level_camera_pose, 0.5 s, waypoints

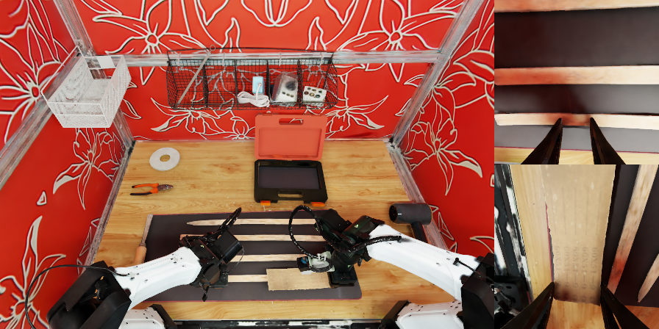R 233 819 276, -9 99 -5, -4 4 100, 58. L -114 855 279, -4 98 17, 100 4 0, 37. Camera 875, -1 76 65, 100 1 0
R558705319491599495496504600058 L472714320496598517600504500037

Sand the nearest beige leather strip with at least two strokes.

R539705322490599498500502600042 L473716321498598519600502500037
